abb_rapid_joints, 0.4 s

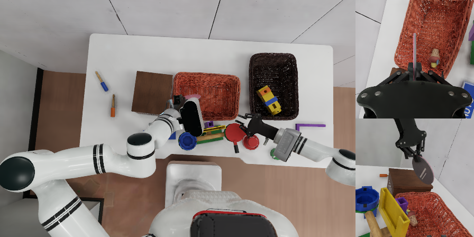R joints 31 55 20 100 22 20 -155, 343 -114 202, 40 76 -51, 92 -33 22, 16. L joints -65 -58 -39 -120 -61 57 -195, 388 98 259, 48 -29 -83, -87 -27 -41, 4. Camera 275 115 955, 8 1 -100, 5 -100 -1
T_ROB_R: MoveAbsJ [30.6,54.6,20.1,99.7,22.2,20.4,-155.3], vmax, fine, tool0;
T_ROB_R: g_MoveTo 15.8;
T_ROB_L: MoveAbsJ [-65.0,-57.9,-39.1,-119.7,-61.2,56.9,-195.5], vmax, fine, tool0;
T_ROB_L: g_MoveTo 3.8;

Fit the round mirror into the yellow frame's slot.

T_ROB_R: g_MoveTo 15.7;
T_ROB_L: MoveAbsJ [-69.9,-57.2,-43.5,-115.1,-81.1,56.6,-188.6], vmax, fine, tool0;
T_ROB_L: g_MoveTo 0.0;
